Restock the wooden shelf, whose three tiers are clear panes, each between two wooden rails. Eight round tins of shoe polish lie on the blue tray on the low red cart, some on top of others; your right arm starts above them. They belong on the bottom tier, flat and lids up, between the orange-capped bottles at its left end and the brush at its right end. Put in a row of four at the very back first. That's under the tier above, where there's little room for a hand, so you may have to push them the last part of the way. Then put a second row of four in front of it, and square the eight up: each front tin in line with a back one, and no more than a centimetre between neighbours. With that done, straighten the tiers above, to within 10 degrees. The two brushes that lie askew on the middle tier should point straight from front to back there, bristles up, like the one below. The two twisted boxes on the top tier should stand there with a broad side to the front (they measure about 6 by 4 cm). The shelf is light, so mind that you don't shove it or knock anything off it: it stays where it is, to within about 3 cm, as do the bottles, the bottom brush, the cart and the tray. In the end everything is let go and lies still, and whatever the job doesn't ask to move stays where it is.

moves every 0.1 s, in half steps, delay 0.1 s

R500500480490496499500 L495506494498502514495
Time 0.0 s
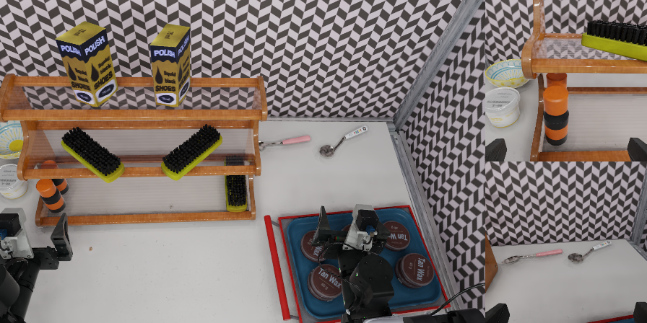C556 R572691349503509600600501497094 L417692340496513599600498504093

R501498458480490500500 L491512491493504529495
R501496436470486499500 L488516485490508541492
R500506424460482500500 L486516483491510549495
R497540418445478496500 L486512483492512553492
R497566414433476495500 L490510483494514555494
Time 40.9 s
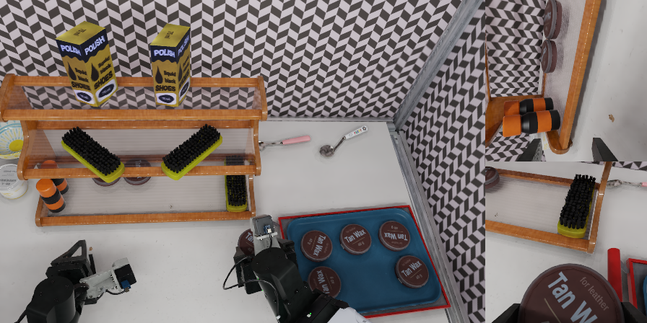C556 R524701333477555580595497530071 L438708330499537593518591464039

R419476553526502515500 L505492493
R419480553524500516500 L503496494
R419482553524500516500 L502500496
R417482553524500516500 L500504498
R417484551524498514500
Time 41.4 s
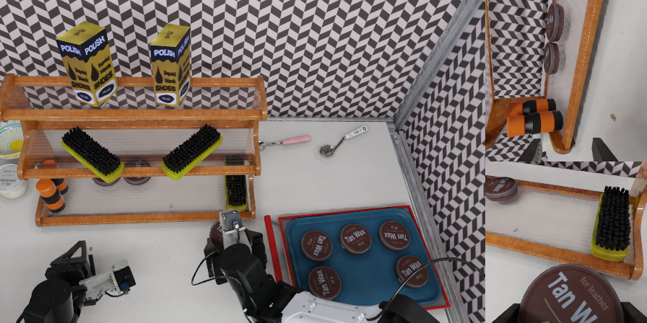C556 R509706340473549583595498532071 L438707330500536593517592464039

R415484548523498512500
R416486545521498512500
R418484541519500510500
R427484536517502508500
R441482531515502506500
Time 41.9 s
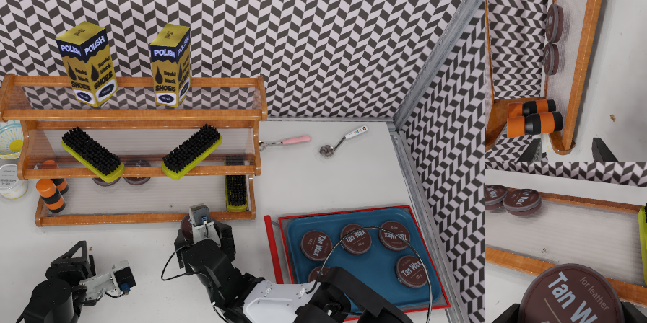C556 R493711346469542585594500535071 L439707330500536593517592464039

R452482525511502505500
R462484522508504503500
R466486520508504501500
R471490515506504501500
R479496512
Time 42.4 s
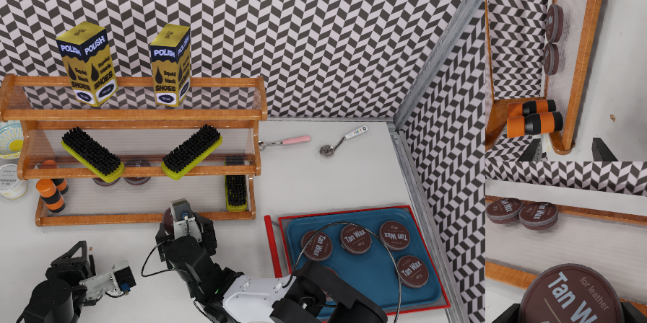C556 R484710349467538586594501535071 L439707330500536593517592464040

R483498512
R481496514
R479496514
R481496512
R489496509
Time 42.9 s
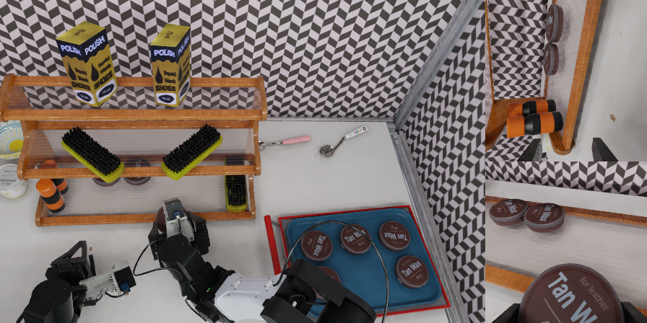C556 R481711350467538587594501535071 L439707330500536593517592464040

R495494507
R497494508
R497494508
R497492508
R497494506
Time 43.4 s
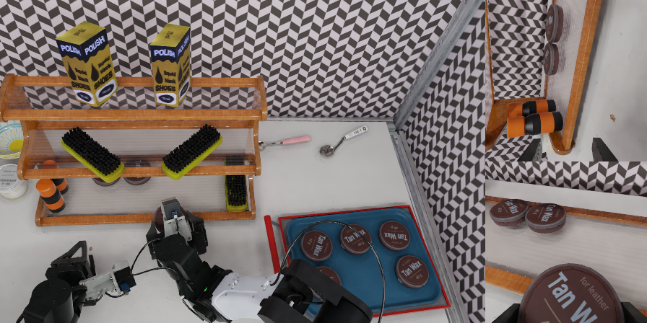C556 R480711351468537587594500534071 L439707330500536593517592464040

R498496504
hold
hold
hold
hold
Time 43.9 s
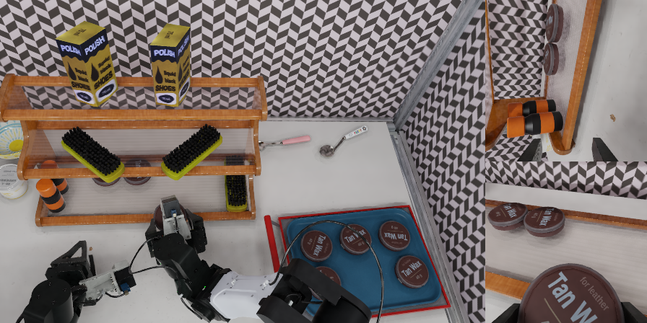C556 R480711351469537588594500533071 L439707330500536593517592464040

hold
R493508511498498498500
R488516521496498496500
R487524532494498497500
R490530535492498497500
R495532531492498497500
R501530526492498497500
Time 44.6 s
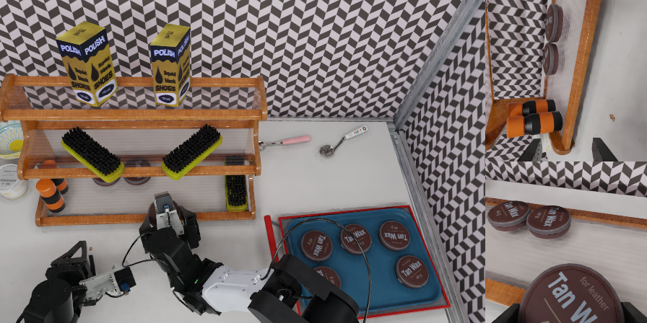C556 R476713355469538587594500534071 L439707330500536593517592464040

R502528518494498499500
R504524514
R503518512496498500514
R503510510498498500511
R505508508498500500518
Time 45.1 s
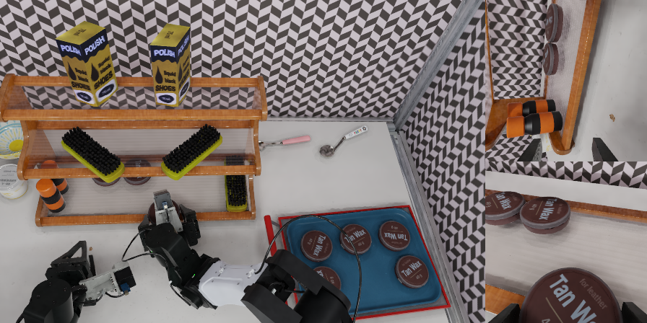C556 R475717357469541586594499534079 L439707330500536593517592464040

R506506503498498500510
R513496491498498500506
R516486478
R526468463
R533442452
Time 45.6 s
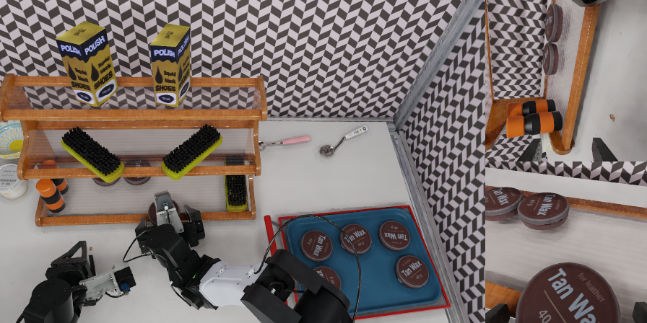C556 R477719356470542586594498534092 L439707330500536593517592464040

R545426451498494504500
R559430453496492504500
R578452459494488501500
R584470459492484499500
R589478464490482497500 L525502503
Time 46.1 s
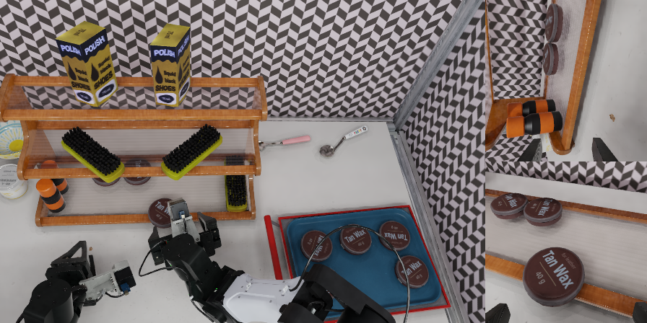C556 R486709347466543584593500537092 L439707330500536593517592464040

R585474465492480497500 L547504505500498500500
R578470461492478499500 L570502511
R576472458492476497500 L574496516504492498500
R578480455491476495500 L566498517504488498500
R579486453491476495500 L562504513502486500500
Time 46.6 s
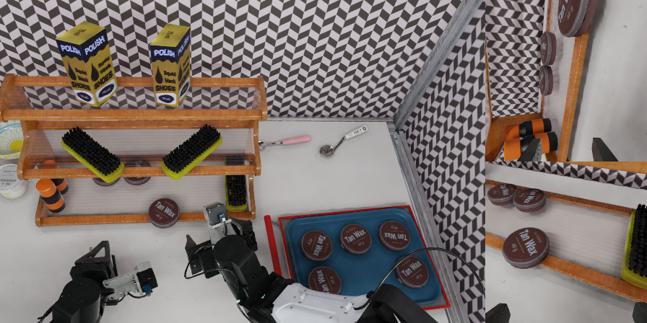C556 R503703341461547579590501544092 L451709331503537593515592463040

R579494449489474493500 L561508509500486500500
R579498445489474493500 L561506509500486500500
R578500443489474493500 L563508509500486500500
R578506441489474493500 L561510509500486502500
R578512437487472491500 L558514518498488502500
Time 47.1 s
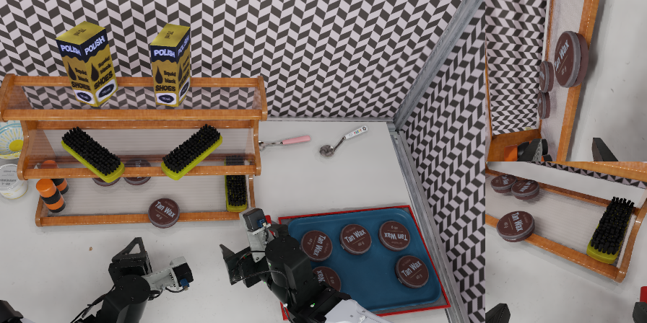C556 R520698335455549574586500552092 L467709334502536593517592465040

R575518435487472491500 L553514524496490502500
R573522432485470492500 L530512539494494503500
R571526428485470492500 L513514545492498503500
R568528424485468492500 L500516538492502505500
R566530420483468494500 L496516533490504505500
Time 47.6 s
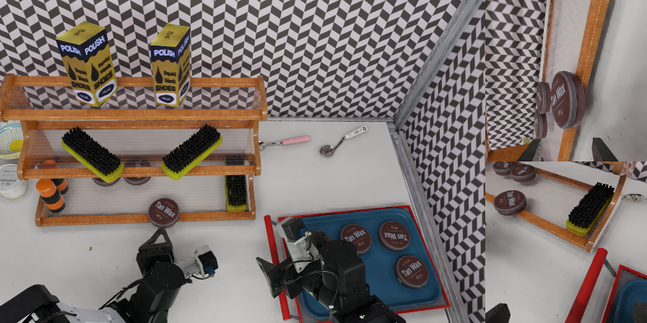C556 R537696329451553569581499558092 L476711341500536593519591464040

R564530419483466494500 L502514516492506505500
R561532417483466496500 L507508507494506505500
R557534417483466496496 L508506501497506506500
R554532420486466500500 L506506499497504506500
R547530429488466501500 L504506502497502506500
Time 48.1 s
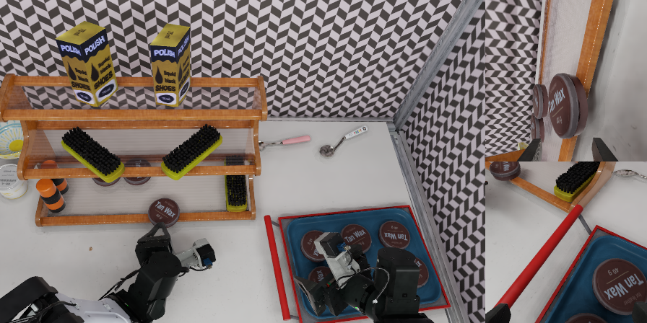C556 R554698322450559563577498564092 L476712344501539592519590462040

R538520442492468505500 L504506502
R521514453497470508500 L504504502
R510512461501474510500
R503508468503478510500
R501504474503484510500
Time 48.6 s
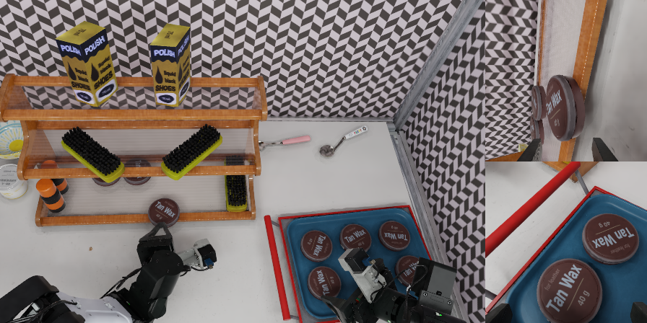C556 R567704315447565554571500570089 L476713344500540592517590460040

R500500480503488510500
R498498482503490512500
R492496485503490512500
R492496485501492512500
R492494485501494512500
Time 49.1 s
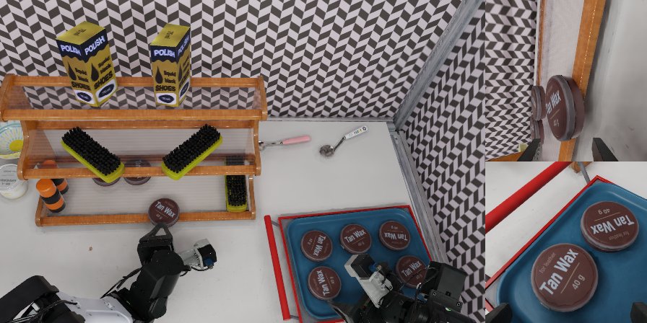C556 R570707314445565552568499573089 L476713344500540591516590460040

R496496486502496514500
R496496486502496514500
R491494487502496514500
R485490488502494514500
R482488486502496514500
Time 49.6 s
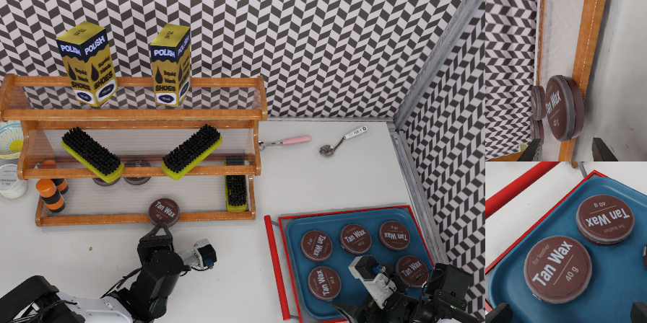C556 R573708314445565552567498574089 L476713344500540591516590460040

R482488486502496514500
R482488486500498514500
R482488486500498514500
R485490488499498512500
R487492491501498510500
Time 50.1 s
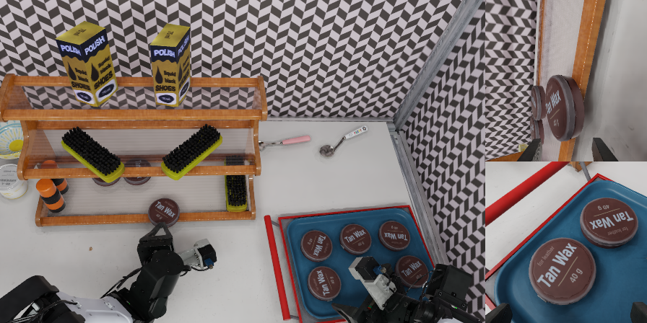C556 R572708313443564551567500574089 L476713344500540591516590460040

R491496495
R496498496
R498502496
R500504498
R500504498
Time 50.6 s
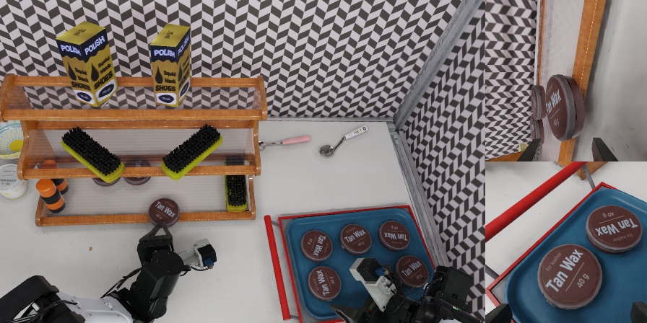C556 R570706313440561552566502575089 L476713344500540592516590460040

R500506498
R500506498
R500504498
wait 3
R491514511 L497500510500506500500
R480528520 L496502523498512500500
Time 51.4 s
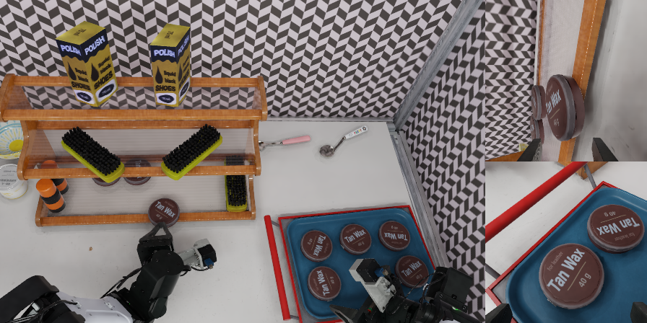C556 R570706312439561551566502575089 L476713344500540592516590460040

R473538527 L496502535498512500500
R474540535 L495502543496510500500
R484532540502506496500 L503498546498510500500
R490526541503508494500 L507496546496508500500
R496520537503508494500 L507502546496508502500
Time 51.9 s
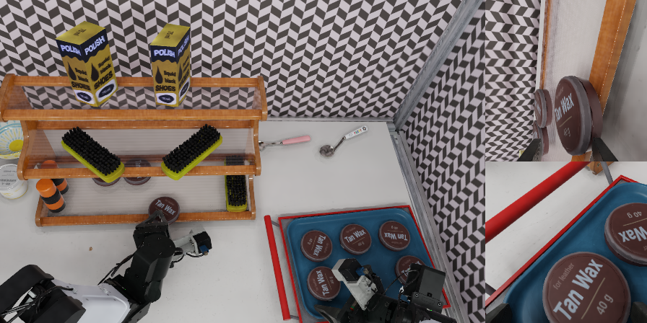C556 R564714315437561549564505577089 L473712352502540592517590460040

R496518533504508496500 L505508544494508503500
R501512526502506496495 L501514544492508505500
R504508520502506496495 L501520542492506505500
R506504515502504496492 L501518544492506505500
R503504512502504496492 L503518544492506505500
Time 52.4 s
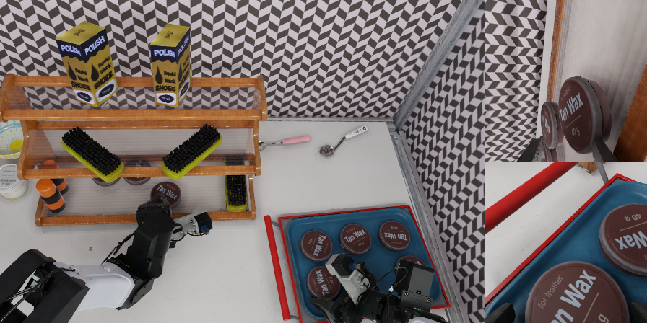C556 R562716318439561550566503575084 L473712362502540592517590460040

R503504508500502498492 L501516544492506505500
R503504506500502498492 L499514546494506505500
R503502506500502498492 L499514546494506505500
R503500506500502498492 L499514546494506503500
R500478504500500498492 L501510542494506503500
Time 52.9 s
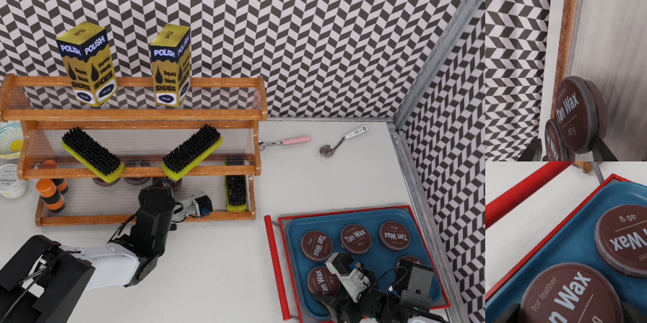C556 R563716319440561551566503575072 L473713373502541591517590460040

R500456502500500498495 L500506536496506502500
R488432501500502498495 L502508520496506502500
R476414505502506500506 L503510508496506502500
R462412502500508502500 L504514477494506503500
R458418499496514502500 L505514455494506503500
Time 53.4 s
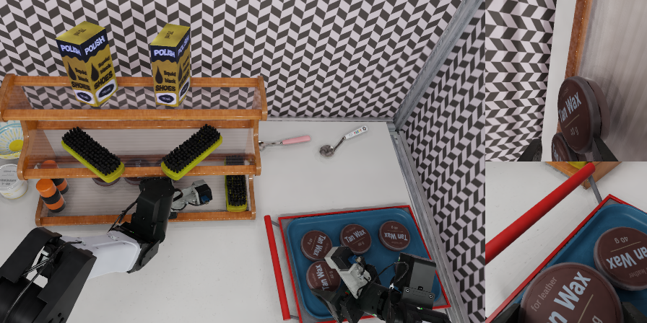C556 R560707319441561553566500575071 L473712379502540592517590460040

R451428507494518503500 L506510429496504502500
R445434516496524502500 L507494415
R441450533498528504500 L510484404
R440458545503532506500 L508478407
R442462563509536505500 L502474411
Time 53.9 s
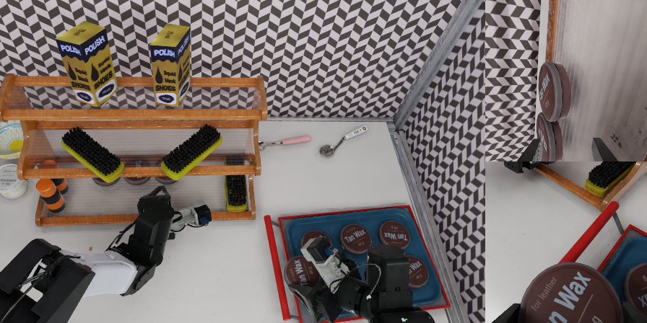C556 R546699317443564552569503572071 L473715366503542590514589458039

R440460575515538506500 L503468413504498498500
R437456583519540508500 L495470414506498497500
R435450588523540510500 L487468417508498495500
R433448590525538511500 L468464425509496493500
R432448592528538513500 L455462435511494493500
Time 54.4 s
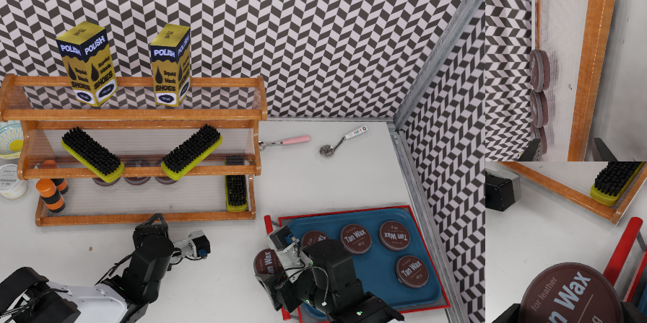C556 R532702323452567557578503563072 L472713348503544590512589456039

R432454592528536513500 L445464440513494493500
R432458592528536513500 L442468444513494493500
R434462594528534515500 L444470450513496493500
R434466592530532515500 L447470455513496493500
R434472592528532515500 L458470466511496495500
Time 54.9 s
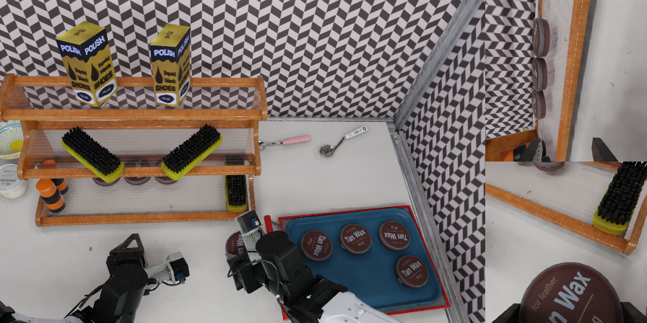C556 R518705333461564566586500551072 L462711335501541591514590460039

R433478590528530515500 L465474472510498497500
R437480585526526515500 L478476484508500497500
R444478577526524515500 L485482490506500497500
R455474565524520516500 L493486495
R460470557522516514500 L497490494
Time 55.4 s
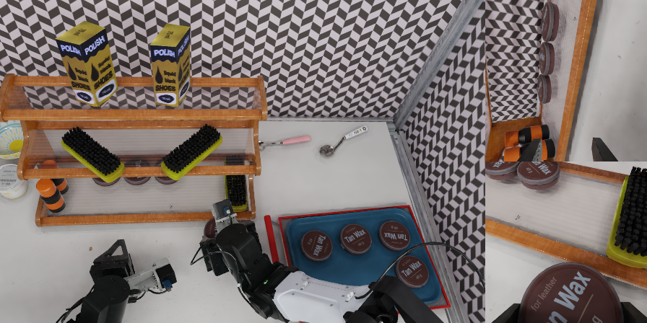C556 R507712344469560574592498540072 L457709332499538593517591463039

R465470550519512512500 L497490494
R467470546517510510500 L495490494
R470472539515508510500 L498490496
R474474535515508510500 L500492498
R481472530515506508500
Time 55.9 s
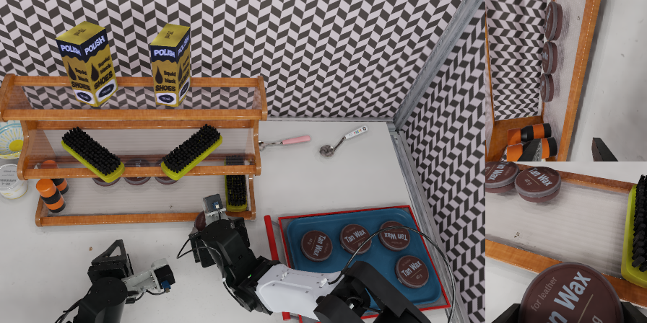C556 R502714349471557577593499536072 L456708331500537593517592464039

R481472530513506509500
R479472530513506509500
R475472533513506509500
R477474531513506509500
R481472526513504507500
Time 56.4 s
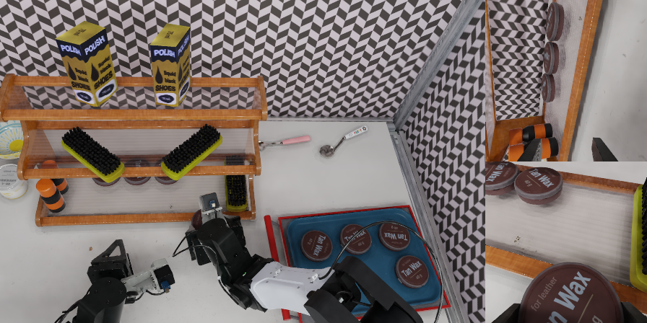C556 R500715350471556577593499536072 L456707331500536593517592465039

R484468524513504509500
R486466524513504509500
R486466524513504509500
R488468521513504507500
R488468521513504507500
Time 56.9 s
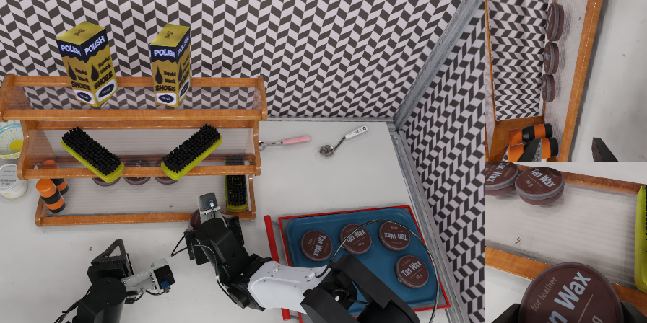C556 R499716351471556578593499536072 L456707331500536593517592464039

R490470519511504507500
R493480513508504503500
R497492506
hold
hold
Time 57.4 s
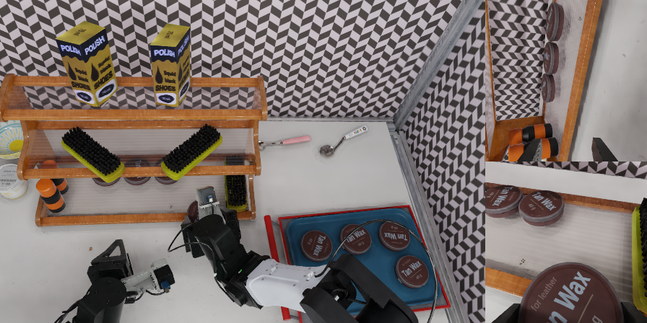C556 R498712354471550581594500533072 L456707331500536593517592464039

hold
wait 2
R495508513
R489516525
R489524529
R493528529
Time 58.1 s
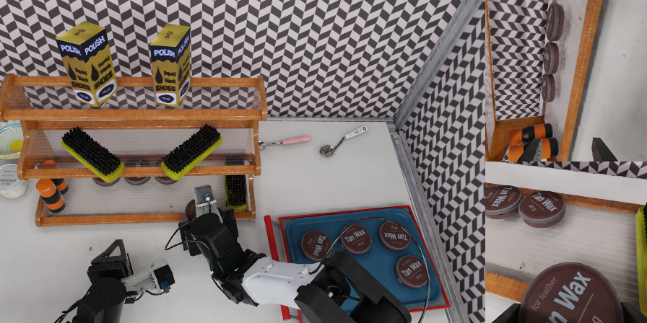C556 R496713356471550582594500533072 L456707331500536593517592464039

R498524520
R502520518
R504510514500498502514
R501504510500498504511
R503500508498498502512
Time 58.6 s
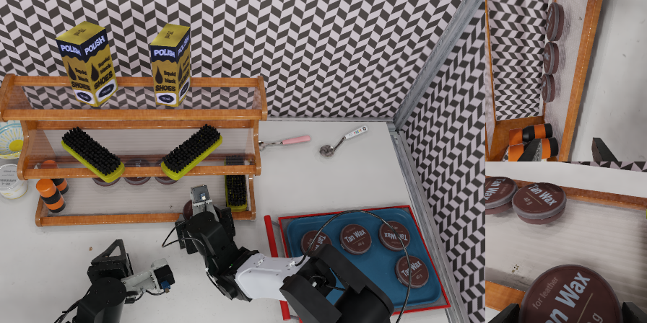C556 R495718358472551581595499533076 L456707331500536593517592464039

R504504502498496500505
R509496489
R516486478
R522470463
R529450451
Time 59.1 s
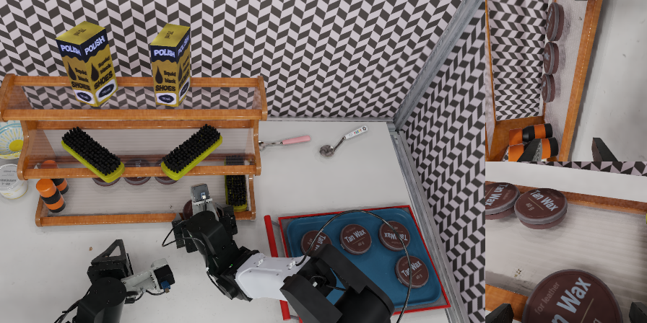C556 R495716358471550582594500533087 L456707331500536593517592464039

R540442443496498498500
R547448437494500499500
R563470433489500495500
R573486432487502493500
R577492431485502492500
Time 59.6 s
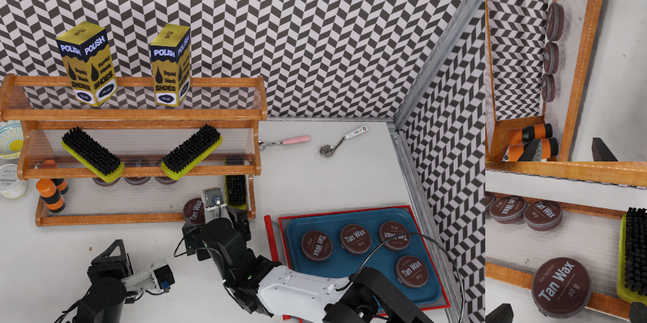C556 R502705349470549582594501534087 L456707331500536593517592464039

R579492433485502494500
R582494439485500494500 L523504504
R586498440485500494500 L547506505
R589506448485500494500 L570508511500498500500
R593510452485500494500 L582512513
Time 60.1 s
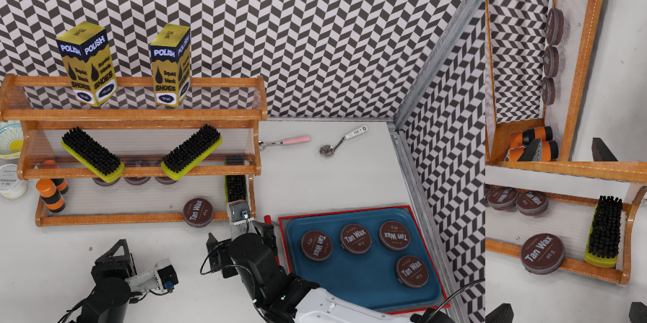C556 R513699340471551581594501533087 L458707331500536593517592465039

R594516458483498492500 L576516514500490500500
R594520460483496492500 L570518513498488502500
R593524464483494492500 L570518511498488502500
R593530464483492492500 L567520509498488502500
R589532464483490492500 L567522509498488502500
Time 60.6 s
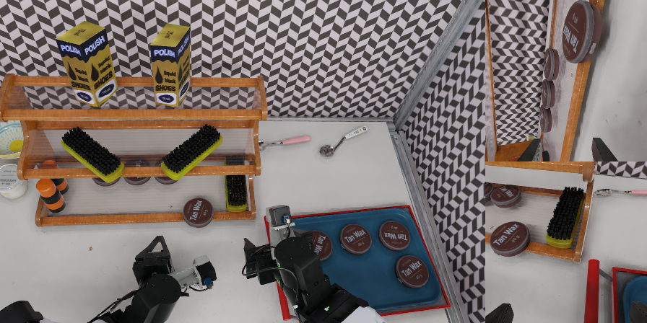C556 R533696335475554580596502529087 L478707334502535594517592465039

R585532465483490492500 L567526507498488502500
R580534463483488494500 L564526515496490502500
R577538464483488494500 L561526524496492504500
R571546464483488496500 L538526536494496505500
R556548464486486498500 L518528536492498505500
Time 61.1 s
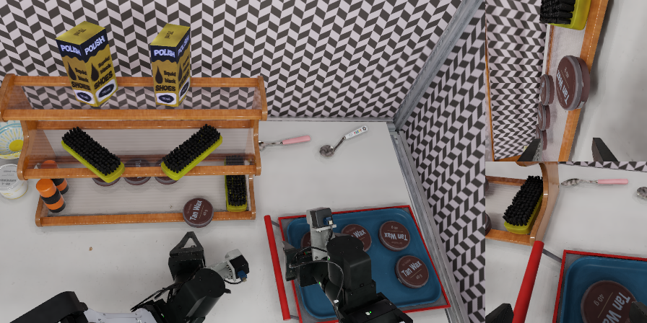C556 R552697334479557579597500526087 L493709338500535594519592465039

R541548465488486499500 L503528532492500505500
R529542467490484499500 L501528528492502505500
R519534472492486501500 L502526522492504505500
R516528476494488503500 L506524515494506505500
R510526477494488503500 L507522513494506505500
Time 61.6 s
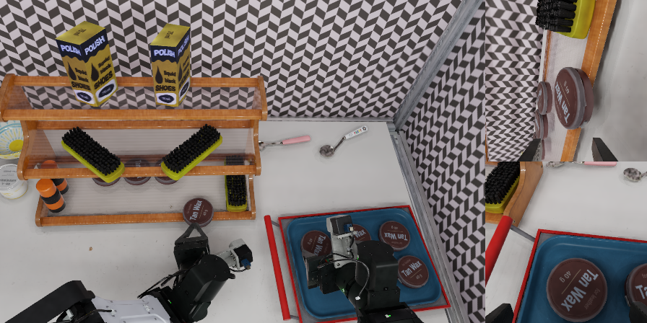C556 R562702332479561576596499527087 L494710343500538593519591463039

R508524479496490502500 L507520511496504504500
R506522481496490502500 L509518509496502504500
R508524481496492502500 L509518507
R510524481494492503500 L507518505496502504500
R506526481494492505500 L504520504496502504500
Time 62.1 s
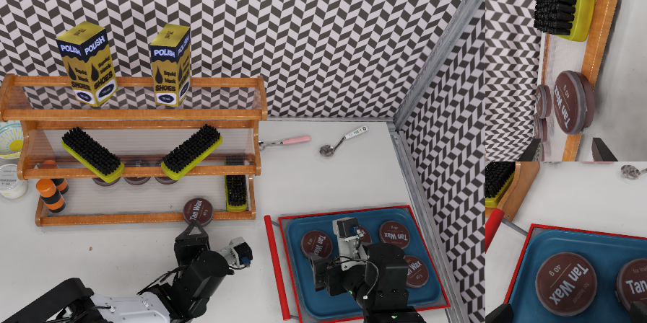C556 R565704332478561576596499529087 L494710345501539592518591462039

R500524480494492505500 L504520504497502506500
R494524481494494505500 L502516504
R492520481494494503500 L502508502
R492518481494494503500
R494520481494494503500
